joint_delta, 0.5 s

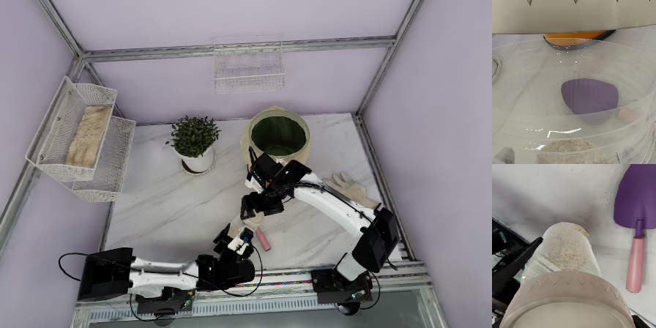R joints 43 93 84 -68 -29 28, 191 -11 183, -19 49 -85, 26 -81 -52, 79. L joints -87 76 29 -6 -57 -23, 156 45 106, 86 -28 -43, -46 -81 -38, 77. Camera -90 11 983, 51 -1 -86, -5 -100 -2

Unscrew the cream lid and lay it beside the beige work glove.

R495500507495499491459 L500502500500500500459
